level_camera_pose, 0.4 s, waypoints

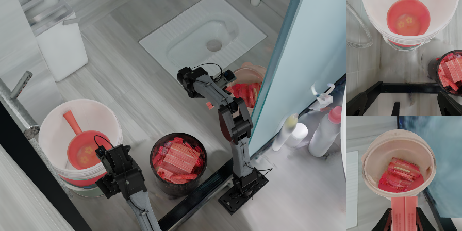R 215 1510 904, 75 57 33, 41 -1 -91, 32. L -192 1367 493, -33 87 36, 75 0 67, 92. Camera 1874, 0 89 47, 100 0 0
R554877476575557533541499409032 L452842373467587536575500567092

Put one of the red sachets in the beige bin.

R582880491590535525527499404021
